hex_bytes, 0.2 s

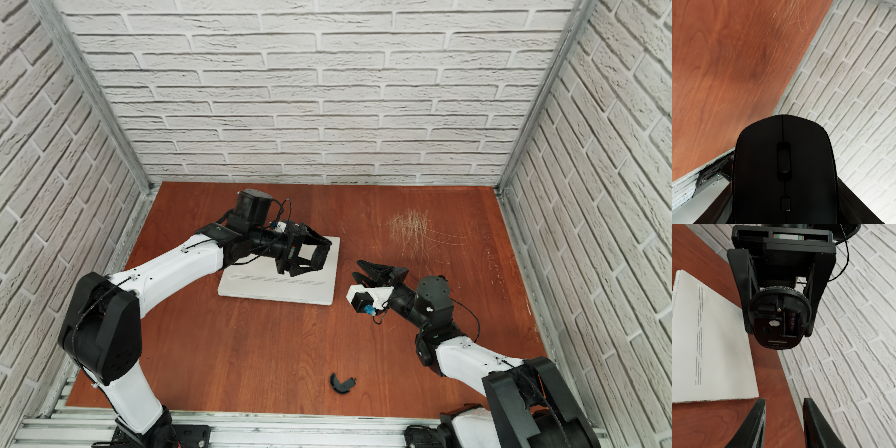R 43 709 441, -74 6 67, 33 -84 44, 25. L -44 700 476, 90 44 6, 36 -80 47, 58. Camera 900, -1 78 63, 100 2 0

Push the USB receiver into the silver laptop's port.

8507DD83C7F77FF822B9980480480080080080076B
